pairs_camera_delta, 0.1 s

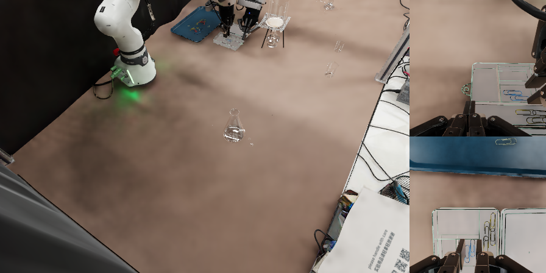R 117 -551 1410, 7 56 82, 56 -71 43, 18. L 209 -525 1398, -30 89 35, -83 -42 36, 2. Camera 900, -7 -56 -82

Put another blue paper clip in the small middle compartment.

R: position x=-3 y=-3 z=-6 grip=+2 | L: position x=+0 y=+0 z=+0 grip=-2
